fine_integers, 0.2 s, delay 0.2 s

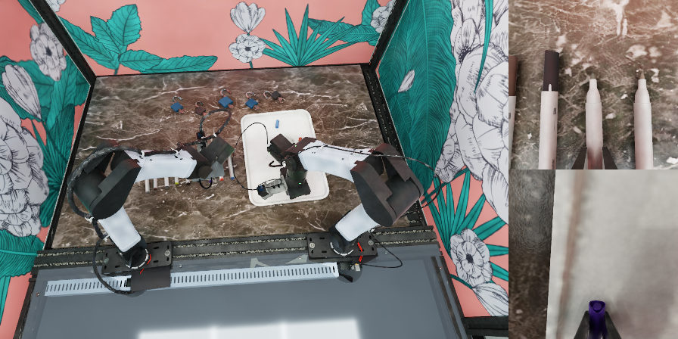R 177 -176 16, 0 -1 -100, 98 22 0, 11. L 284 98 14, 49 8 -87, 15 -99 0, 11. Camera -193 -45 888, 47 -1 -88, -6 -100 -2
17695,-17644,1579,19577,24475,-65,1076,28372,9803,1416,-29875,-2245,-7975,1111

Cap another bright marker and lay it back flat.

17631,-17708,5093,21701,22703,-89,0,28196,9850,4938,-30373,-1673,-7589,0
